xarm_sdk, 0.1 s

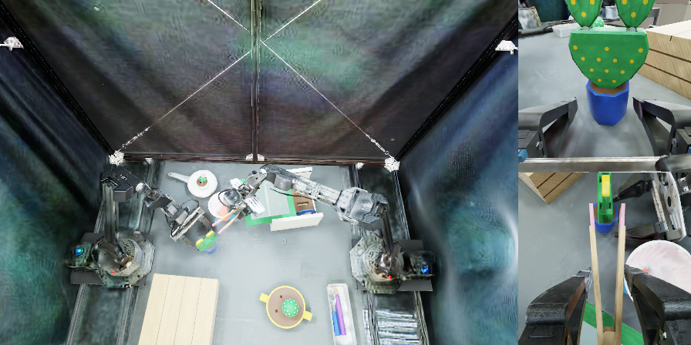R 132 68 158, -43 51 -75, 75 66 1, 31. L 67 173 34, -64 -75 -20, -76 65 -1, 65. Camera -210 -10 1220, 43 -1 -90, 2 -100 2
right.set_servo_cartesian([132.2, 68.1, 157.9, 179.2, -41.5, 131.5])
right.set_gripper_position(396)
left.set_servo_cartesian([66.7, 173.0, 34.4, -177.4, -78.6, -133.1])
left.set_gripper_position(837)

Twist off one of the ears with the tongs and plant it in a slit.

right.set_servo_cartesian([132.3, 68.1, 157.7, 179.2, -41.5, 131.6])
right.set_gripper_position(354)
left.set_servo_cartesian([58.8, 166.9, 31.5, -178.3, -78.6, -132.4])
left.set_gripper_position(850)
